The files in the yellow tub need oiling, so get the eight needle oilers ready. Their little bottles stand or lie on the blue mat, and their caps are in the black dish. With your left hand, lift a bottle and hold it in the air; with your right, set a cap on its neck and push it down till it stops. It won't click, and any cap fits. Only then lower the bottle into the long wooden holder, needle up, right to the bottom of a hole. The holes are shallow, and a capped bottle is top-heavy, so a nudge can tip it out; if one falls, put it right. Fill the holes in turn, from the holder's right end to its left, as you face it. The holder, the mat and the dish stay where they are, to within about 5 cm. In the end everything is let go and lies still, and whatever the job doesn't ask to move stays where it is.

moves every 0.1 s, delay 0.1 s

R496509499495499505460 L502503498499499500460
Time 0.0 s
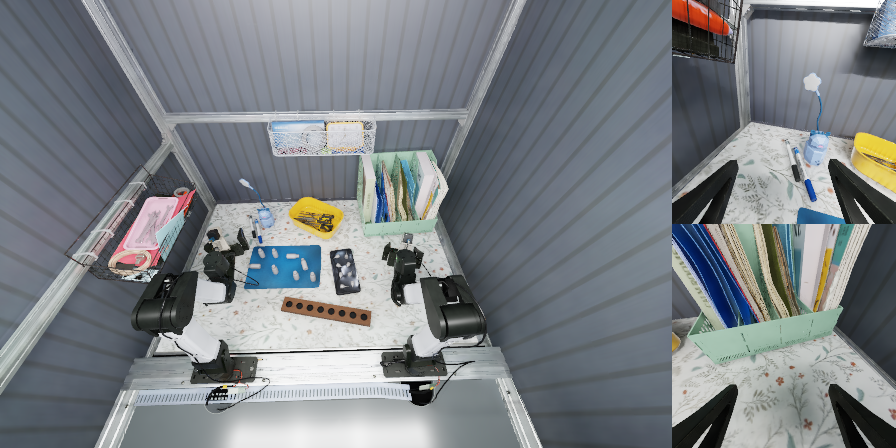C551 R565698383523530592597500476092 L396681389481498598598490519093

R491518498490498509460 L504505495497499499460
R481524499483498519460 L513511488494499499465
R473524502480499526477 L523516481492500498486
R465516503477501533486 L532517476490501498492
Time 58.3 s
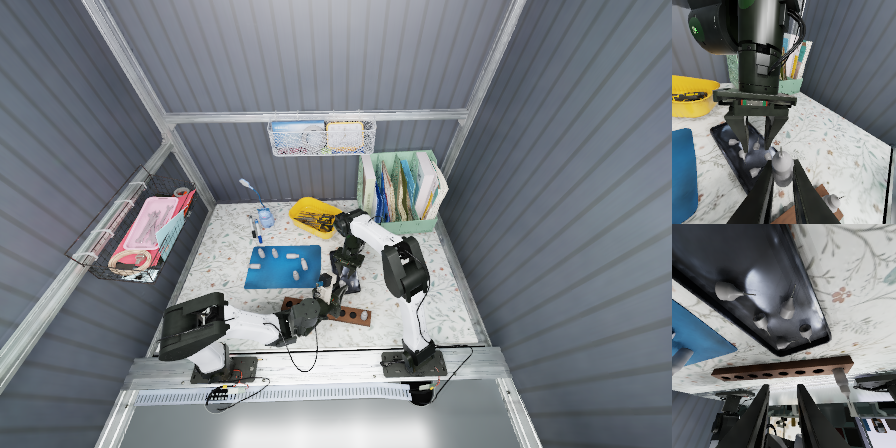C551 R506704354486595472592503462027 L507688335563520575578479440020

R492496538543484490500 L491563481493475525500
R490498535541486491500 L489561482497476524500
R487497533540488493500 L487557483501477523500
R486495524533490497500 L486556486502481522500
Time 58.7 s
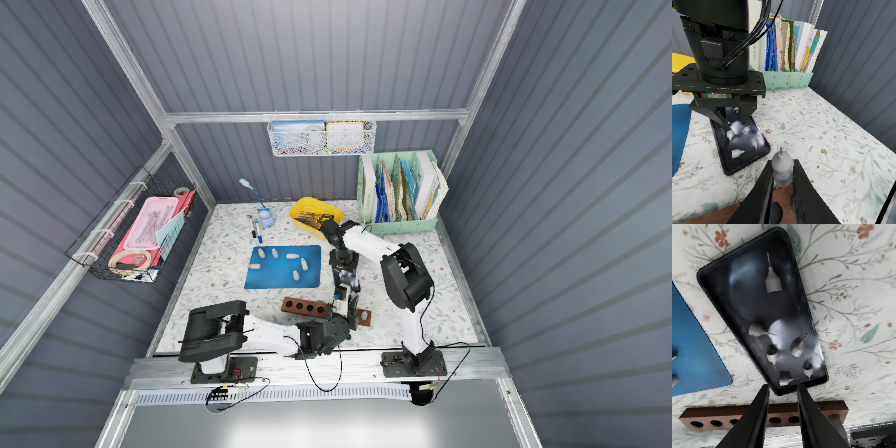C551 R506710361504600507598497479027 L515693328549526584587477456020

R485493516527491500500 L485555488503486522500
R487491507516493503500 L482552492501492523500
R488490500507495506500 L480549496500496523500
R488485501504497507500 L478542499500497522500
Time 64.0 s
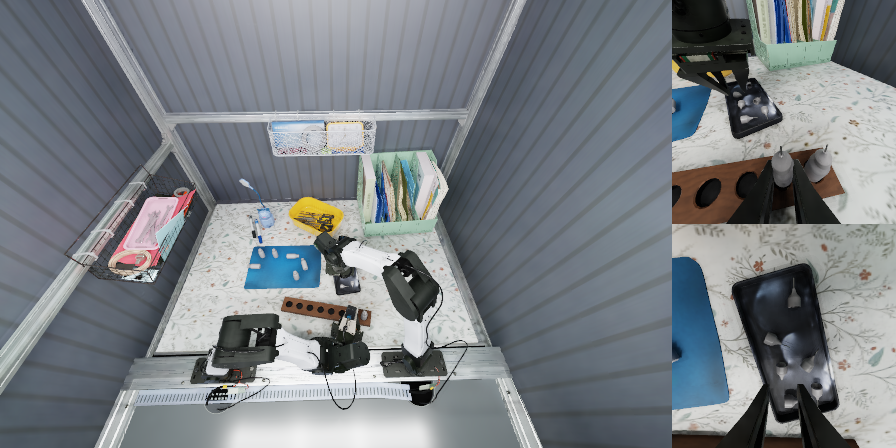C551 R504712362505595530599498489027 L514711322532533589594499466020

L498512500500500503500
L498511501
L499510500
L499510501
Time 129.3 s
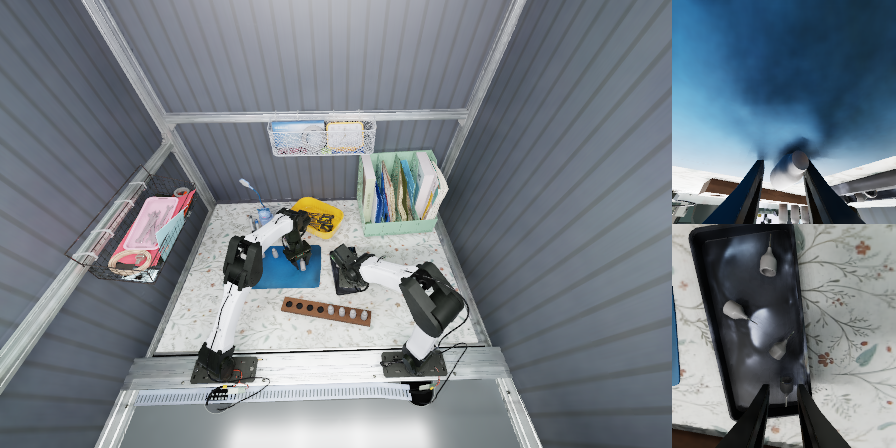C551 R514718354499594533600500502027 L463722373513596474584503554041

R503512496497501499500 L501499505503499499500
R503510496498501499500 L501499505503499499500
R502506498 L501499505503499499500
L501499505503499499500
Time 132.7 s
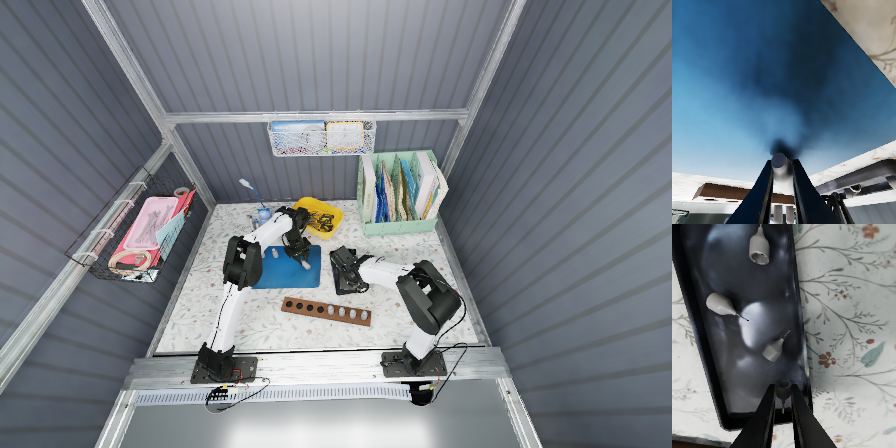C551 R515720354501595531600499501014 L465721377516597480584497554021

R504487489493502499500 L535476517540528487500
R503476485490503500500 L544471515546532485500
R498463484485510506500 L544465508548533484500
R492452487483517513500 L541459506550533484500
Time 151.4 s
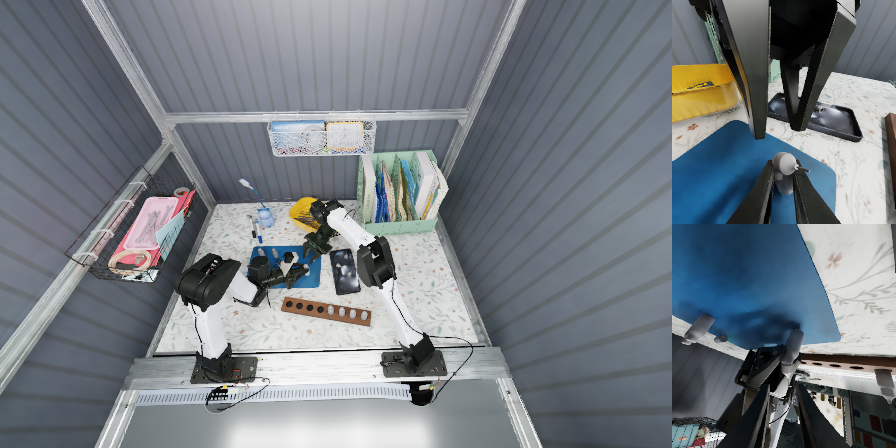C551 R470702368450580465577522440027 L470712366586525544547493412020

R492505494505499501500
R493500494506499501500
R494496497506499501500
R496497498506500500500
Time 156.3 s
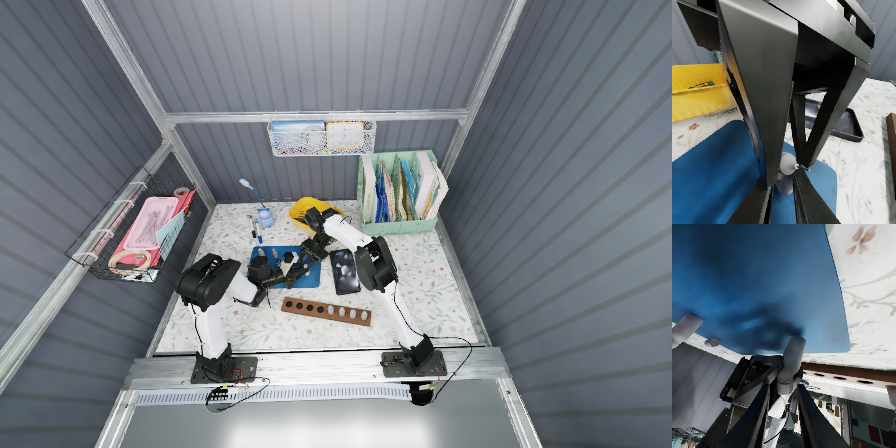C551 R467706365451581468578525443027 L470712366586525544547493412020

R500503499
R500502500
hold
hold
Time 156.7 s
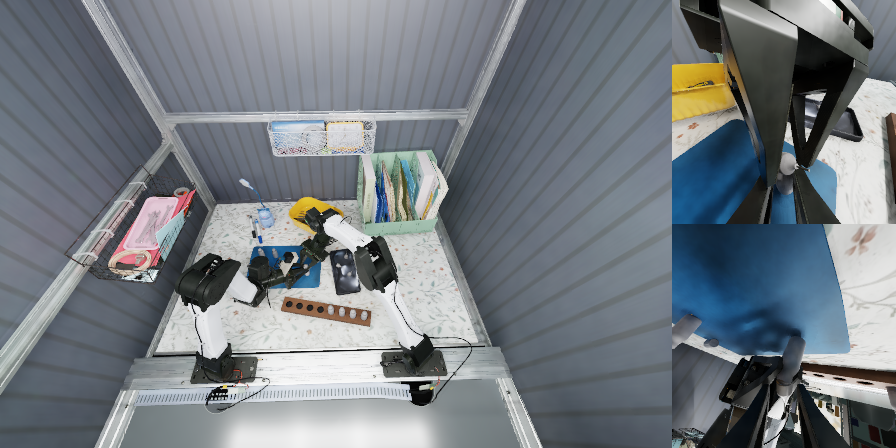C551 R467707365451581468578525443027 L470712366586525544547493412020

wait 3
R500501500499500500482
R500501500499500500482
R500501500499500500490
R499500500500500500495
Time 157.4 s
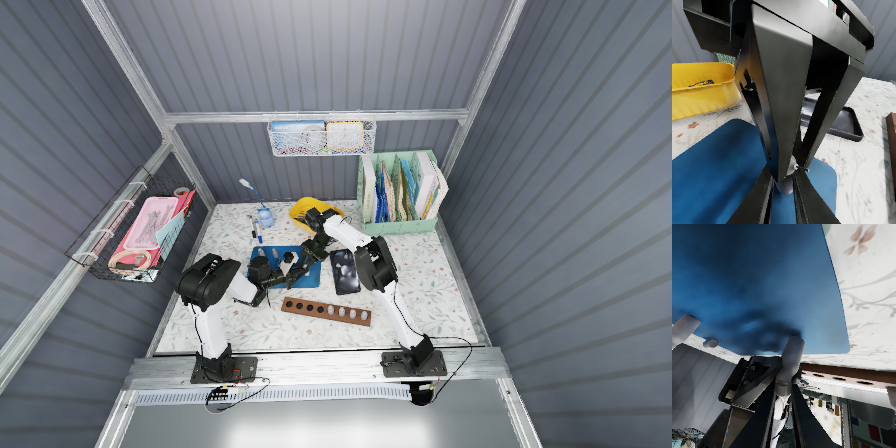C551 R467707364451581468578524443015 L470712366586525544547493412020

R500500500500500500495
R500500500500500500495
R501498500500500499505
R500496498
R501493497
R501490497499501499500
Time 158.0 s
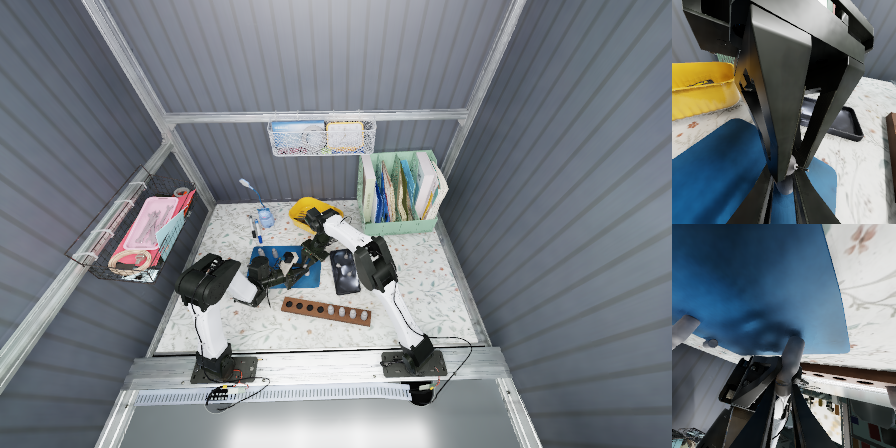C551 R467707364451581467578524443015 L470712366586526544547493412020

R502486497
R502483495499500499500
R506480497
R510477498499499498500 L499502500
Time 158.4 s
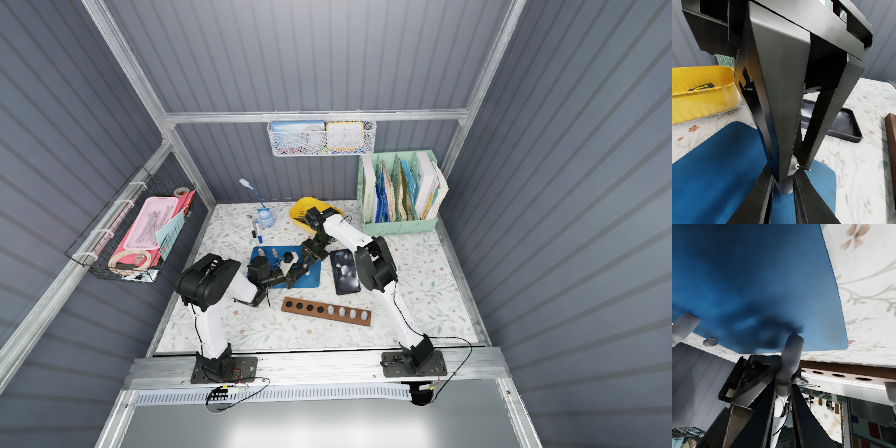C551 R468706364452581467579523443015 L470711366586524544547494412020

R516476503 L499503500
R520476506 L500503500
R525481510 L500503500
R526485512499500499500 L499503500
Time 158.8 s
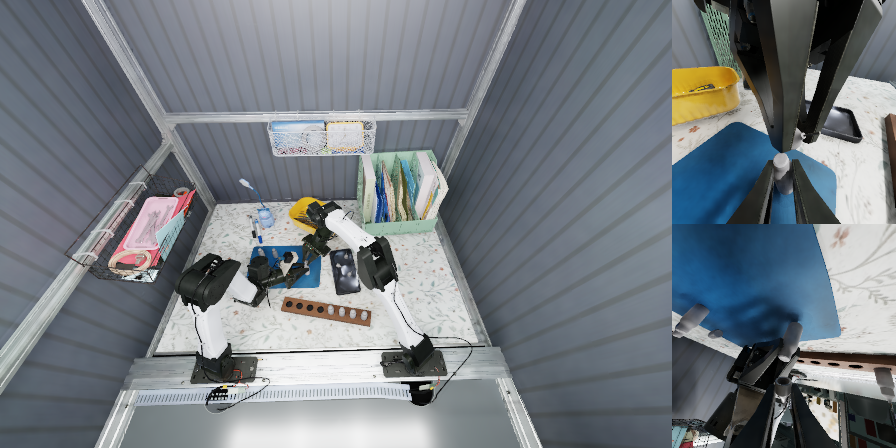C551 R470699366452581467579524444015 L470711366586524544547494412020

R520489510500500500500 L499503500
R514491507500500500500 L499503500
R507492502 L500502500
R503493501
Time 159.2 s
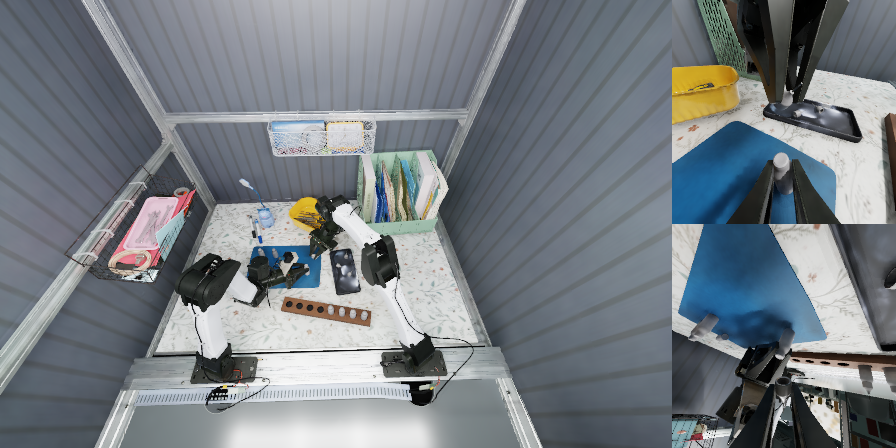C551 R476697370452581467578524442015 L470711366586524544547493412020

R502493498
R502493498
R501493498
R501493499
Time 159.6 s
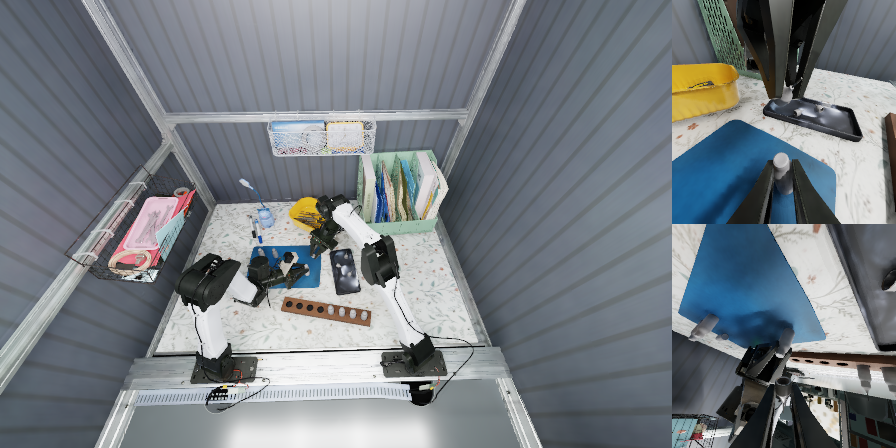C551 R476697370452581467579523443015 L470712366586525544547493412020

R501494499
R501496499
R501497499
R500497499
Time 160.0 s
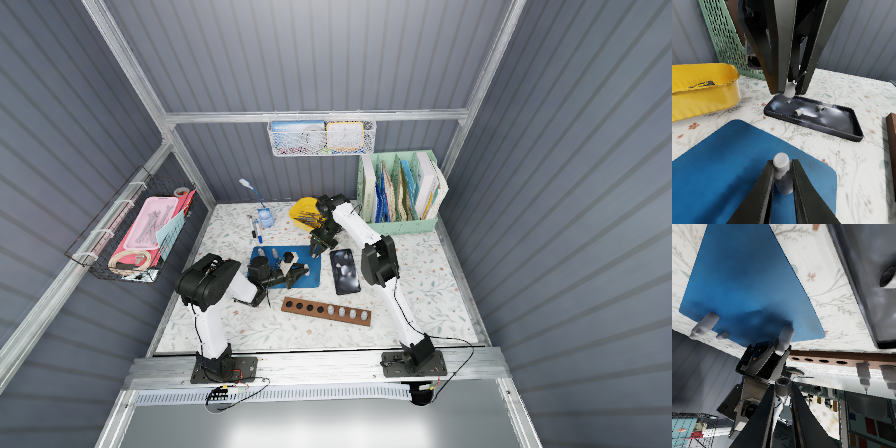C551 R477696370452581467579523443015 L470712366586525544547493412020

R500497500
R500497500
R500497500
R500498500
R500498500
R500498500
R500498500
R500498500
R500498500
R500498500
R500498500
R499497500
R500497501
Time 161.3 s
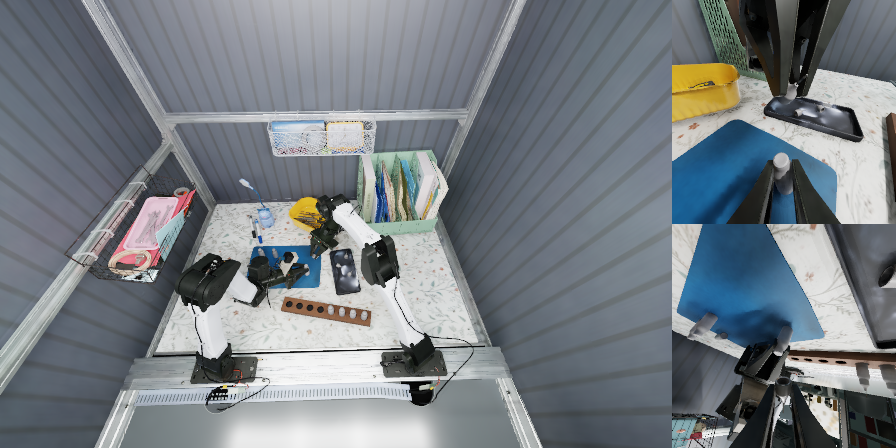C551 R477697370452581466579523443015 L470712366586525544547493412020

R500496501
R500497501
R499498501
R500498501
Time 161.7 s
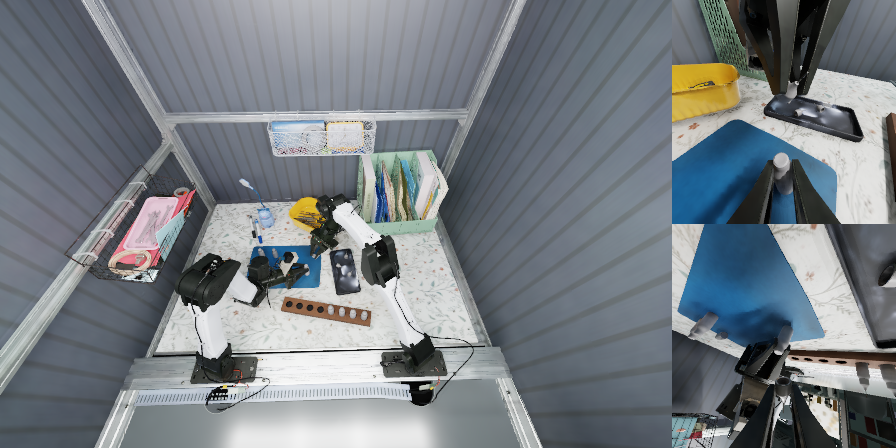C551 R477696370452581467579523443015 L470712366586525544547493412020

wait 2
L500497501505500500500
L500493502510500500500
L500494501513500500500
L499499498514500501500
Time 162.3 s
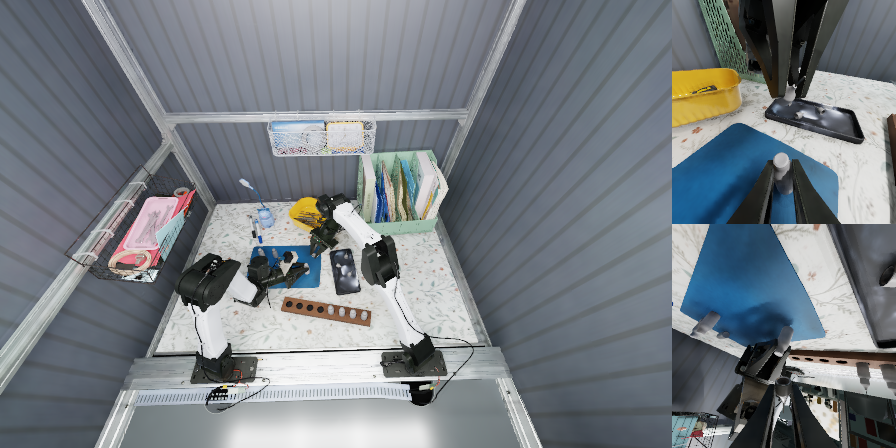C551 R476696370452581467579524443015 L470710367586522546547497412020

L499508495510500502500
L498517492505500502500
L499520492502500502500
L499519492
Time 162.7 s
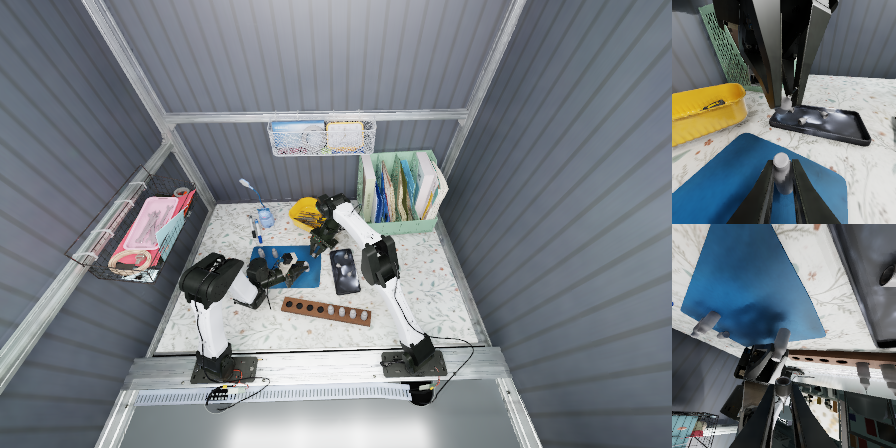C551 R476696370452581467579524443015 L470708367586517548548506412020

L499518492499500502500
L499516493498500502500
L499516493498500503500
L499517493497500503500
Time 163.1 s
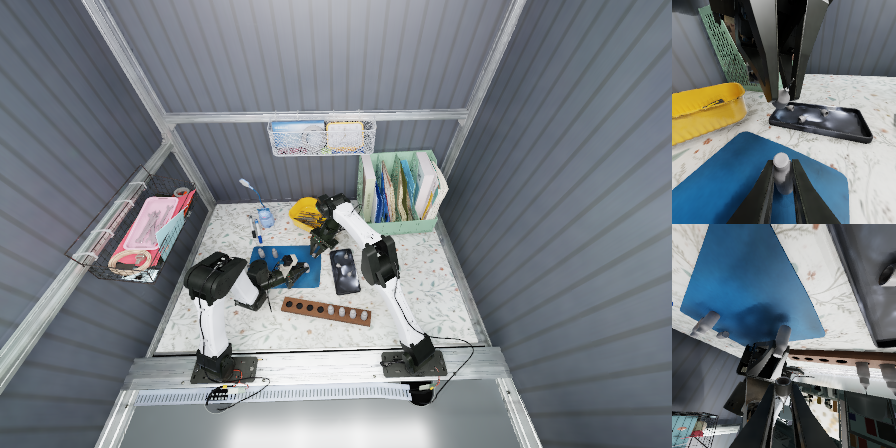C551 R477696370452581467579524443015 L470710367586516548548507412020

L499517493497500503500
L499517493496500502500
L499517493496500502500
L499517493496500502500
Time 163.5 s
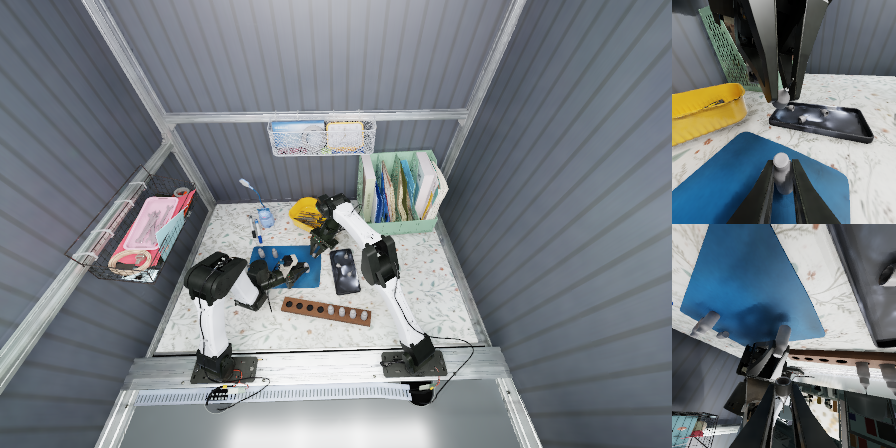C551 R477696370452581467579524443015 L470710367586516548548507413020

L499514494497500502522
L499507497499500501522
L499502499501500501514
hold
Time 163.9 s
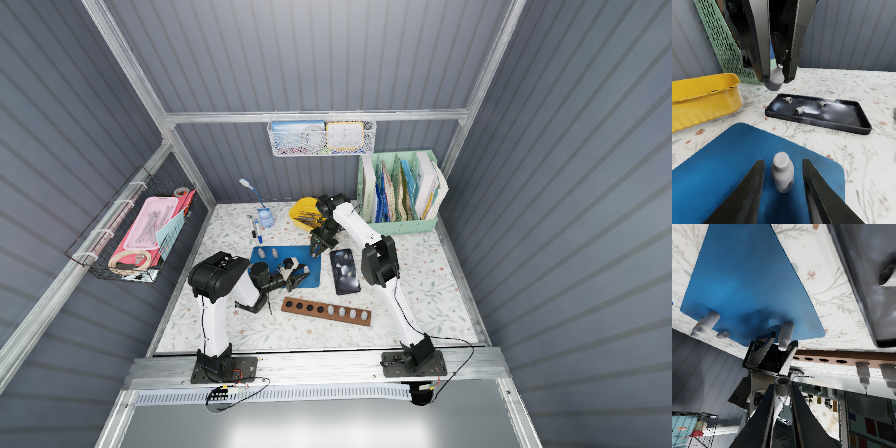C551 R477696370452581467579524443015 L470714365586519548548505412041

hold
hold
L499505499496500502500
L498511498493499504500
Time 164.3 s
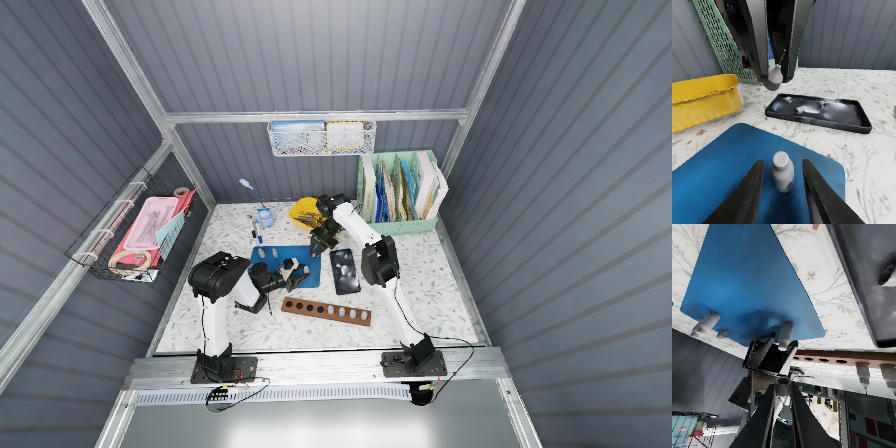C551 R477696370452581467579524443015 L469714365586519548548506412041

L497514498490498506500
L497513498489498507500
L499506499490498507500
L500500500491499507500
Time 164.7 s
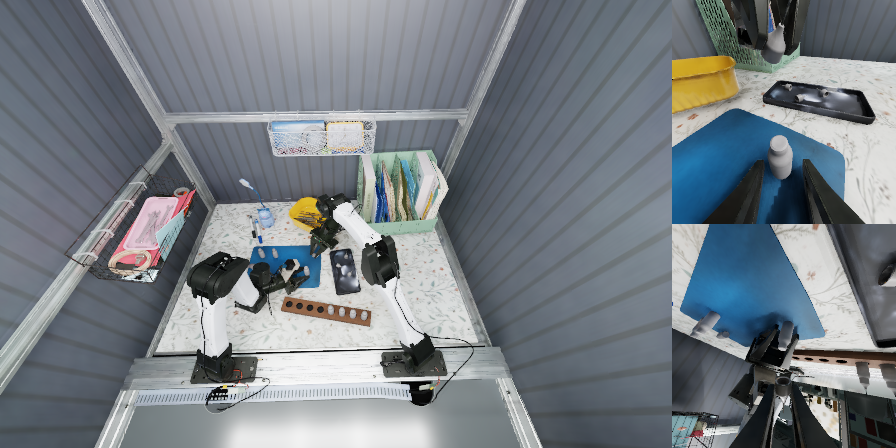C551 R477696370452581467579524443015 L468719364584528547549501413041

L501496501494499505500
L501493504496500504500
L502492504498500502500
L503490505500500500500
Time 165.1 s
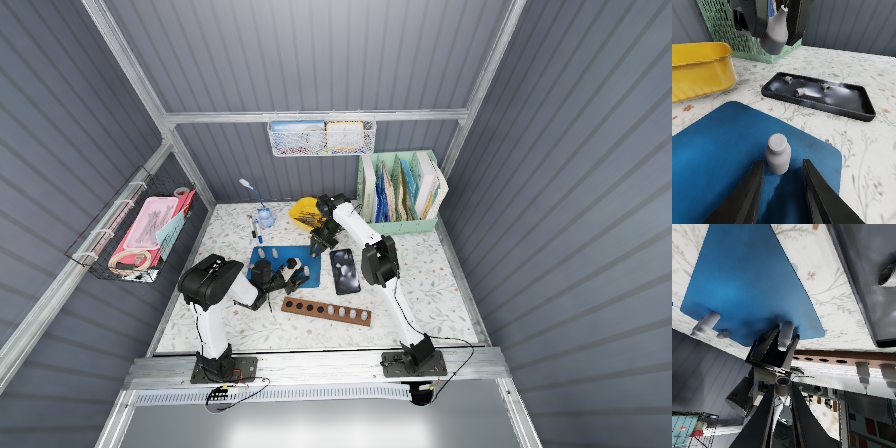C551 R477696370452581467579524443015 L468719364581536546550498413041

L503489505
L503488505
L502488505
L503488505
L503488505
L502488505
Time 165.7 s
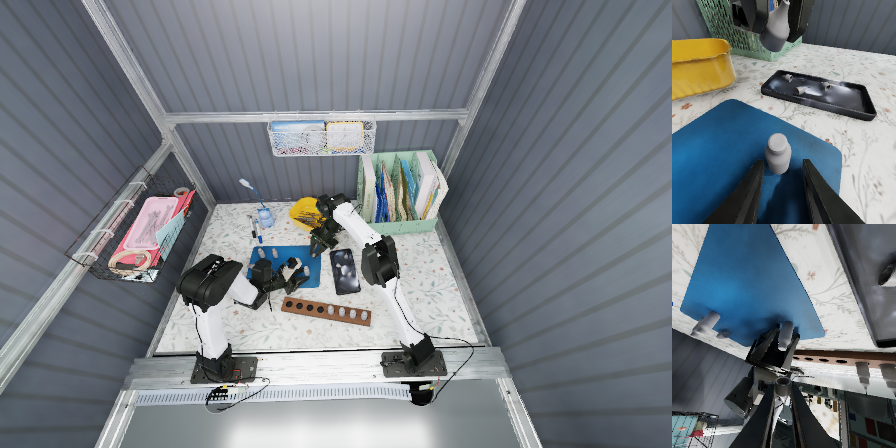C551 R477696370452581467579524443015 L468720364581537545550498413041

L502489504
L502493503
L501498501
hold
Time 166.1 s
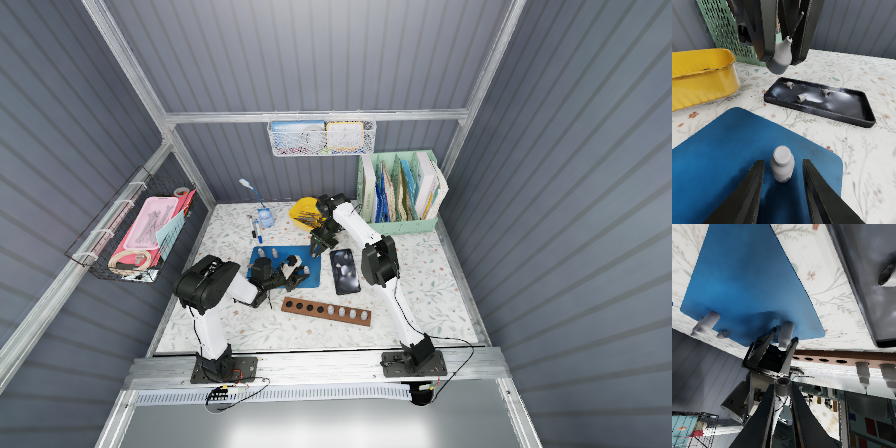C551 R477696370452581467579524443015 L469717365582535546550499413041

hold
hold
hold
L500500499500500500474
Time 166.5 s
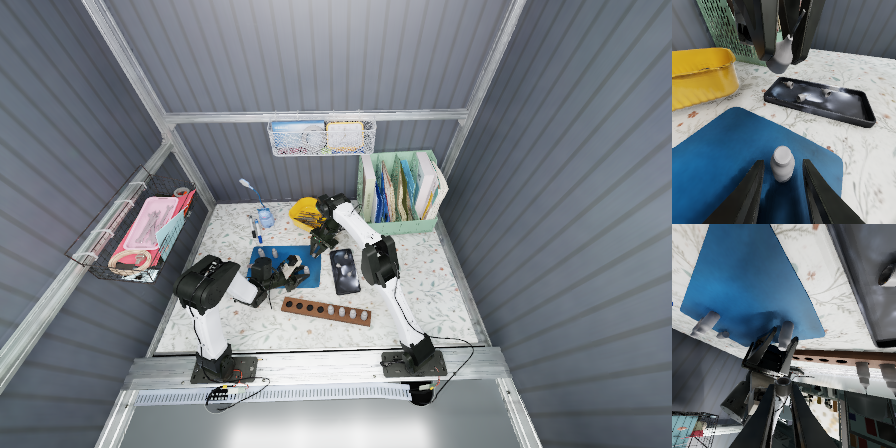C551 R477696370452581467579524443015 L469717365581535546550499413041

L500500499500500500474
L500500499500500500486
hold
hold
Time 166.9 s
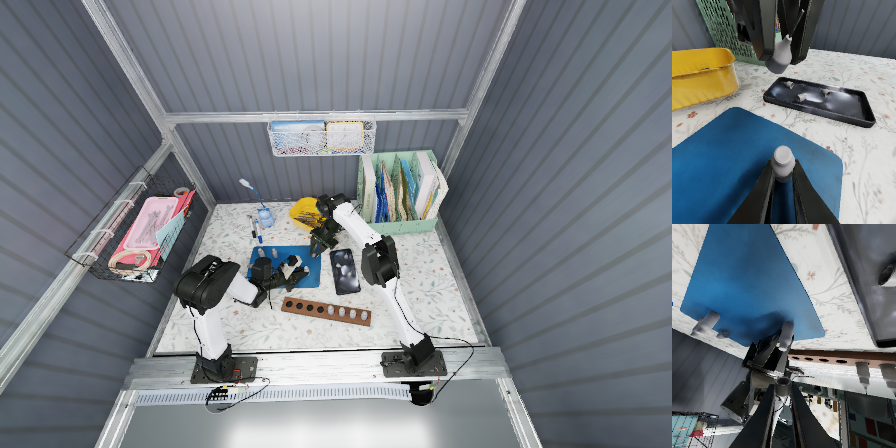C551 R477696370452581467579524443015 L469717365582535546549499413019

hold
R500497496499503499500 L498499500498498501506
R501494493497507497500 L496497501496497502500
R508481480493512494500 L496482497497491503500
R514464469492517492500 L497469494499487503500
R521451459492520491500 L509461479502485501500
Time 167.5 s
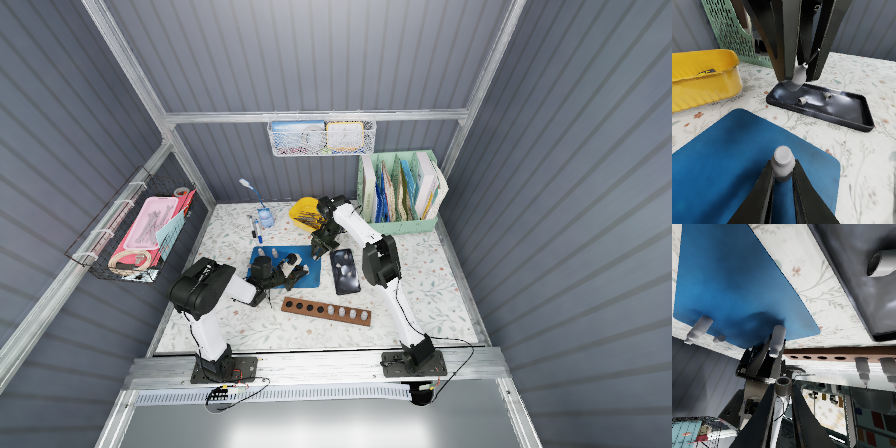C551 R479696367453581465576516437015 L469712365580536549553499415019

R523446454493521491500 L517463469502485500500
R518462450494519492500 L528473461501487497500
R513482449494517492500 L533477463502488495500
R509504454494513493500 L535491470501491494500
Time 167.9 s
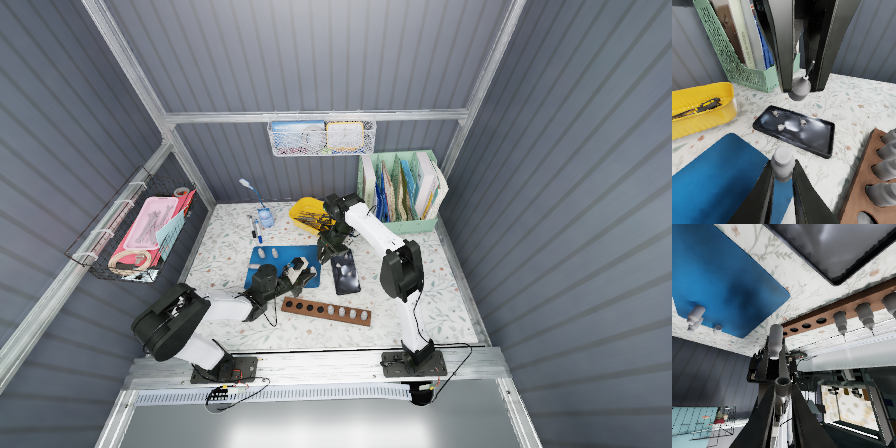C551 R486680352452582468564507424015 L480696352578529555557503418019

R506515463496509494500 L535498478500493494500
R505518479498505496500 L525503489500496496500
R505516489499503497500 L516506497499498499500
R502509497 L508499505501497498500
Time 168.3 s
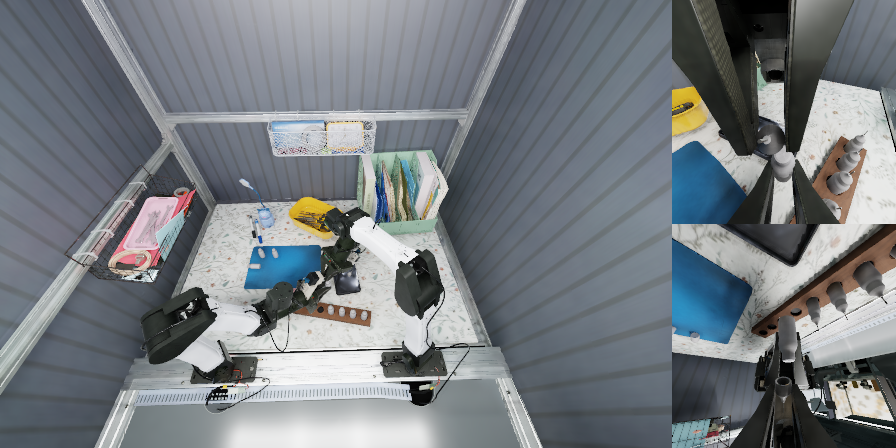C551 R489683340455582465559498419015 L492697340580528553555501417019

R502504498 L505495507502497498500
R501501498 L502497507501497499500
R502500497 L502499506
R502500497 L502499505
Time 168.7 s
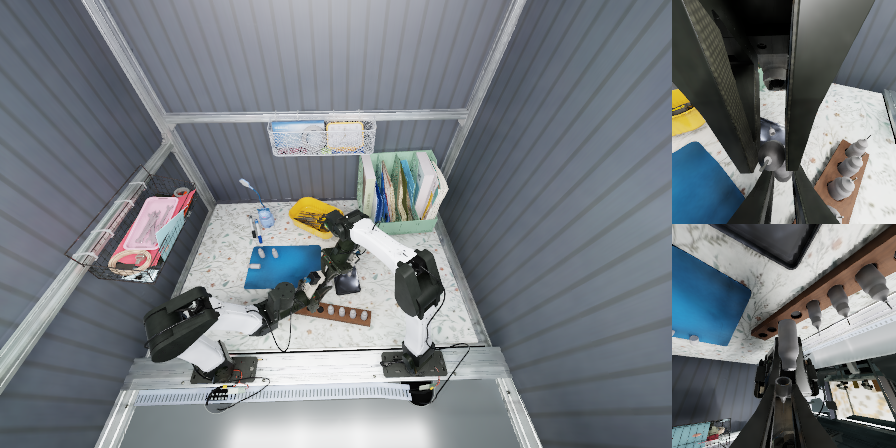C551 R489685340455582466559498419015 L493696341579527555557500418019

R502500496 L502500505
R502500497 L502501504
R501500498 L501501502
hold
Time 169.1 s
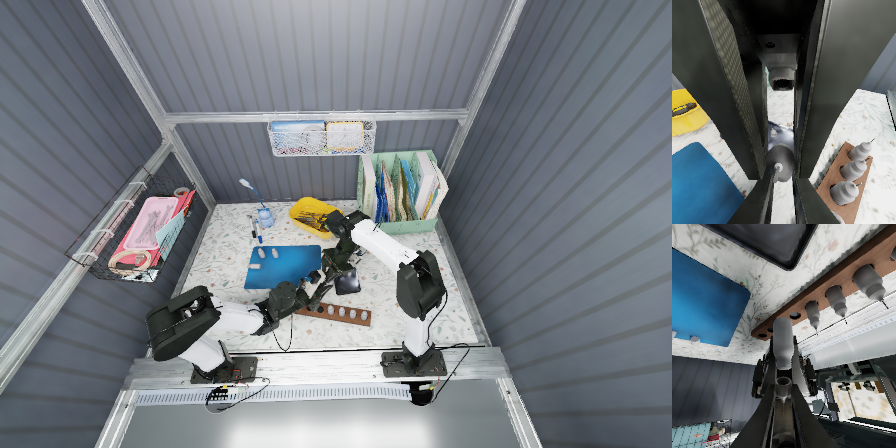C551 R489684339455583467558498418015 L494696342578527556558501418019

hold
hold
hold
hold
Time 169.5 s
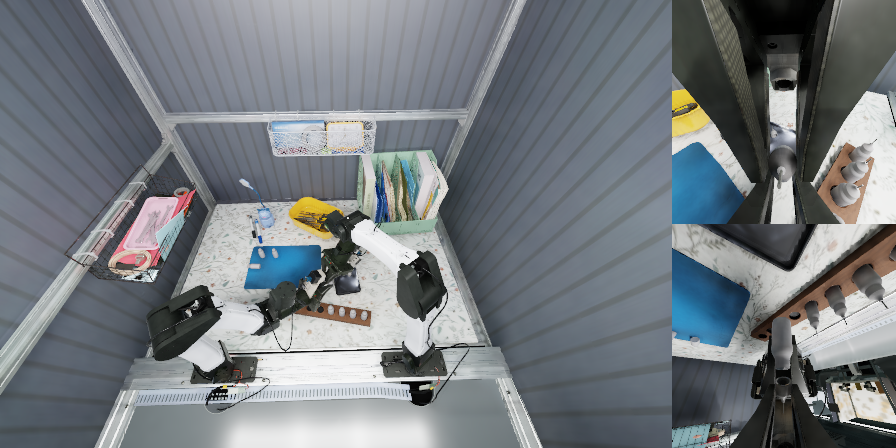C551 R489685339455583467557498418015 L494696342578526556558501419019

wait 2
L501498500501501499500
L501495501501501498500
L501495501502501498500
L501495501
R503503502502500498500 L501496500
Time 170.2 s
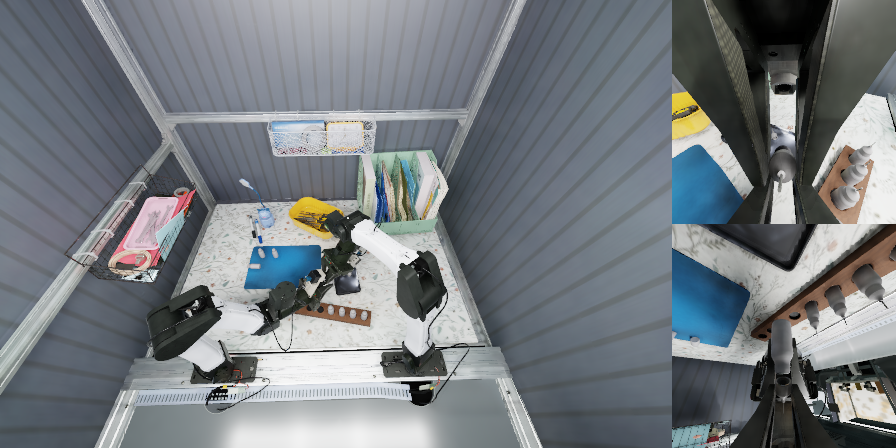C551 R489685339455583467557498418015 L494695342579525557558501419019

R505505504503500496500
R508507506505500494500
R510507508506499492500
R510507508506499492500
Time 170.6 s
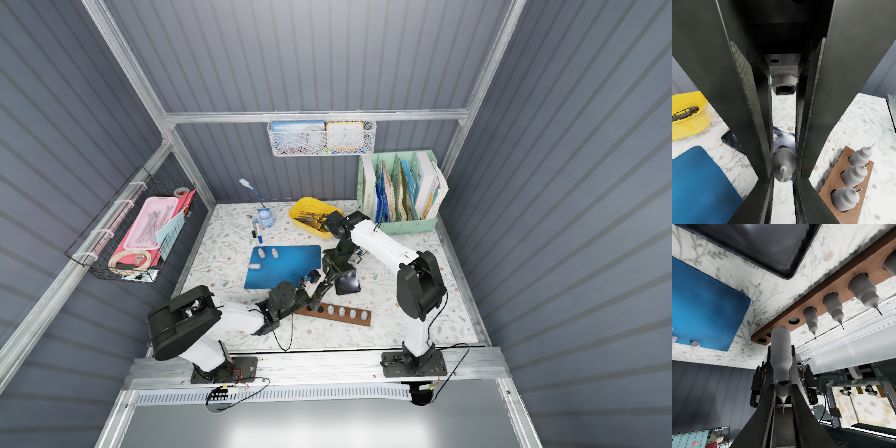C551 R491686340458585468557498418015 L494694342579524557558501419019

R511507508506500492500
R512506509506500492500 L500498500
R512506510506501493500 L501497500
R511505509502501497500 L501496500
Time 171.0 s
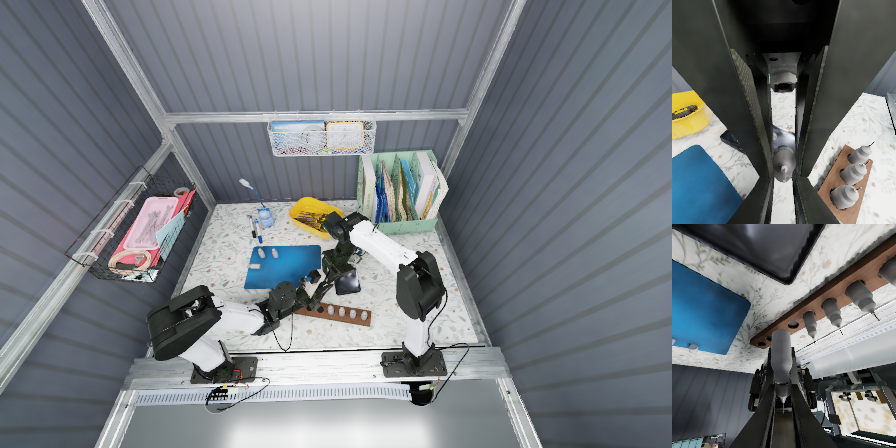C551 R491687340461587470559498419015 L494695342579525556558501418019

R511505509499501501500 L501496500
R511506508493501508500 L501497500
R509505507488500515500 L500497500
R506506505485500520500
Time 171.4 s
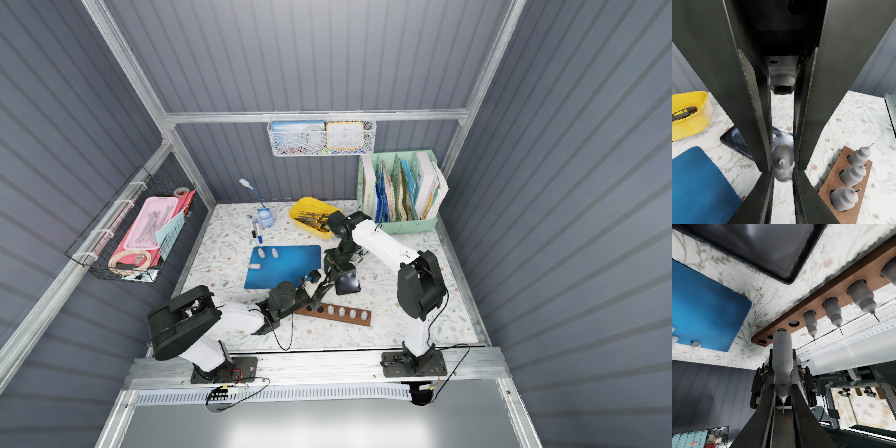C551 R492686340456584467558499419015 L494694342579524556557501418019

R504508504482499522500
R502510502482499522500 L498503499
R500511501482498522500 L498503499
R499510500486498519500 L498502499
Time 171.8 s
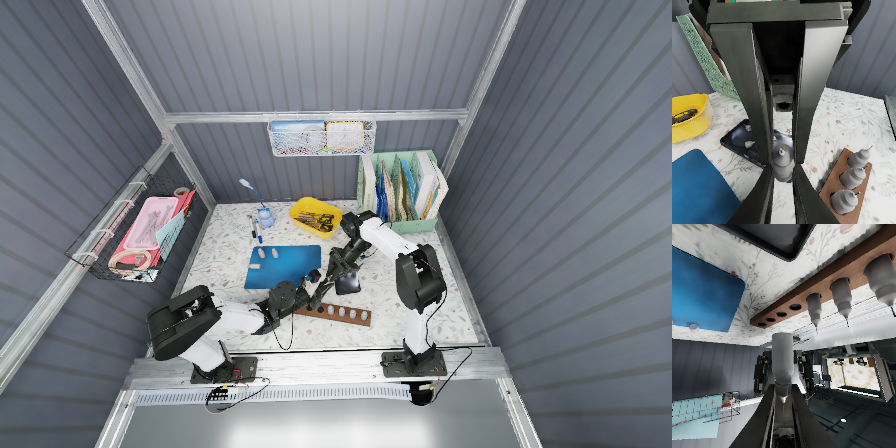C551 R492686341438565455558498418015 L495694342580523556557501418019

R498508499488498517500 L499501499
R498506499491499513500
R499505499492499509500
R499505499494500506500 L500498500
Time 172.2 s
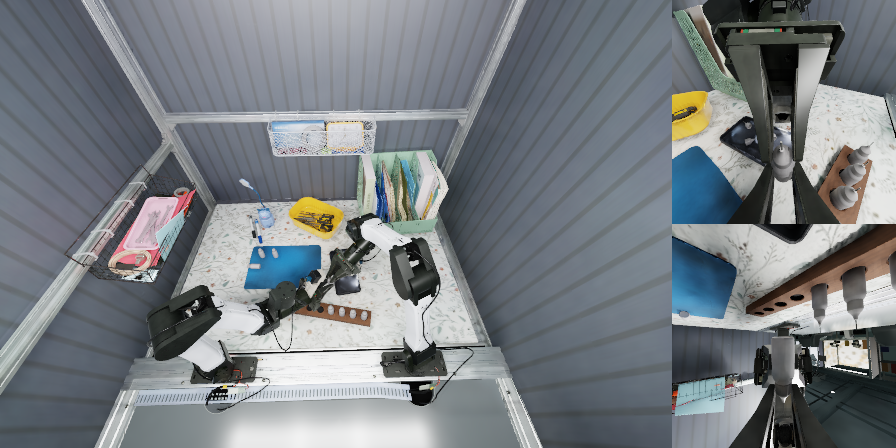C551 R492687341431551449559500419015 L494695342579525556557501418019

R499505499495500504500 L500498500
R499505500495501502500 L500498500
R499505500495501502500 L500498500
R499505500495501501500 L500498500
